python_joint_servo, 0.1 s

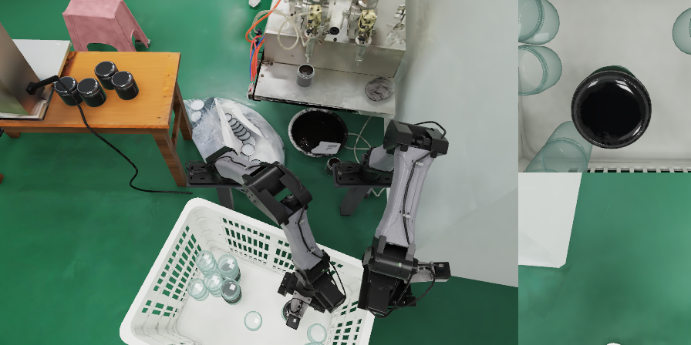R joints 164 108 84 -73 -36 -104, -338 -245 433, -5 -61 -79, -100 7 1, 91. L joints -141 138 80 -23 13 61, -358 -14 200, -25 8 -96, 40 91 -3, 92. Camera -492 109 1302, 46 0 -89, 0 -100 0
right.servo_j([2.868, 1.886, 1.460, -1.278, -0.634, -1.822])
right.gripper.move(0.091)
left.servo_j([-2.468, 2.411, 1.401, -0.396, 0.232, 1.070])
left.gripper.move(0.092)

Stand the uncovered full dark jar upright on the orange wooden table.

right.gripper.move(0.092)
left.servo_j([-2.473, 2.444, 1.410, -0.405, 0.235, 1.074])
